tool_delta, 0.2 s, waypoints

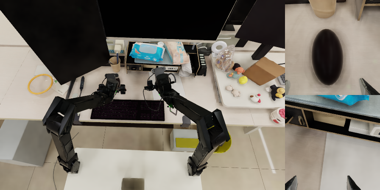R 83 772 549, -17 55 82, 98 0 21, 57. L -177 846 555, -1 63 78, 100 1 0, 83. Camera 980, 0 86 50, 100 0 0

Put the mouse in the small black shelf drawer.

R500500500500500500499 L505500527502500499497
